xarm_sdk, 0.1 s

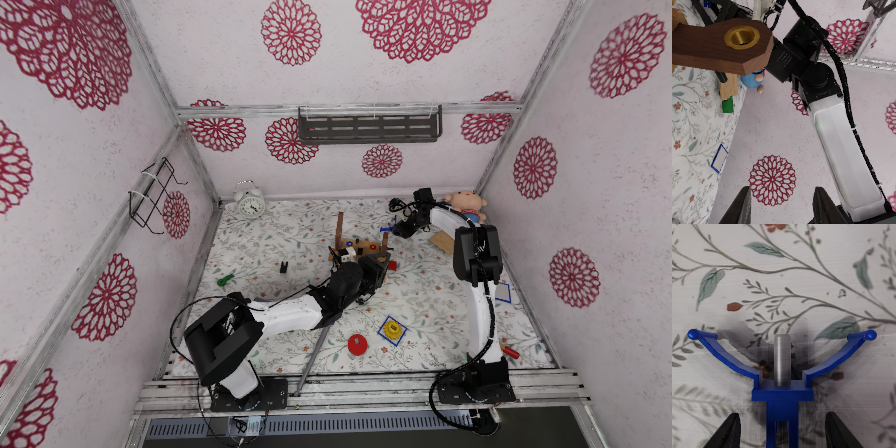R 555 -196 25, 38 35 -86, 67 -74 0, 47. L 288 -79 219, 66 -73 -17, 18 -6 98, 37. Camera -133 65 891, 64 -1 -77, -3 -100 -1
right.set_servo_cartesian([555.2, -196.4, 25.4, -179.9, -31.2, 42.2])
right.set_gripper_position(411)
left.set_servo_cartesian([288.0, -79.2, 219.1, 99.5, 5.3, 43.0])
left.set_gripper_position(316)

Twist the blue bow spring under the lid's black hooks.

right.set_servo_cartesian([555.1, -196.2, 25.5, -179.8, -31.2, 42.2])
right.set_gripper_position(378)
left.set_servo_cartesian([288.1, -79.3, 219.1, 99.6, 5.3, 43.0])
left.set_gripper_position(315)
